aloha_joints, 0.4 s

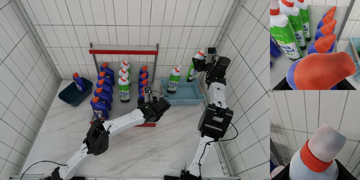R joints -16 128 118 4 -39 -3, 630 -445 325, 95 30 -7, 30 -96 0, 64. L joints -59 143 133 -42 -64 -47, 428 -109 181, 91 23 -35, 24 -97 -2, 65. Camera -116 -57 900, 65 1 -76, 1 -100 0
[-1.023, 2.503, 2.329, -0.730, -1.110, -0.827, 0.71, -0.282, 2.229, 2.053, 0.078, -0.683, -0.060, 0.69]

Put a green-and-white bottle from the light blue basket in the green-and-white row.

[-1.020, 2.476, 2.195, -0.598, -1.103, -0.812, 0.26, -0.284, 2.240, 2.047, 0.084, -0.683, -0.063, 0.25]
